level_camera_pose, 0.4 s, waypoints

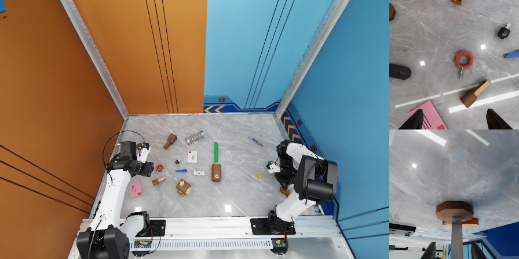R 471 840 290, 25 85 -45, 86 1 51, 39. L -259 750 359, 10 91 41, 97 1 -25, 68. Camera 892, -1 78 63, 100 2 0
R618710323525585455586501551039 L435687340510591541597501475068

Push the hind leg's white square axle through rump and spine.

R619715322526586457586500551038
